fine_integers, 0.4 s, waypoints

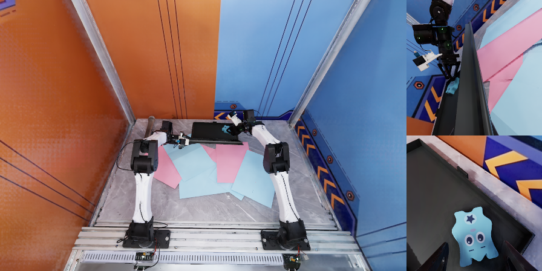R 645 -124 46, 55 51 -66, 68 -73 1, 62. L 490 114 92, 4 -98 -18, -72 10 -68, 16. Camera -140 54 873, 65 1 -76, 1 -100 0
64533,-12449,4576,-24353,-9696,-11074,6179,49039,11449,9208,8577,-19151,16279,1637

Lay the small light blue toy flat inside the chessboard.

64012,-12558,3521,-24532,-9658,-10594,6212,49030,11451,9202,8560,-19145,16295,1386
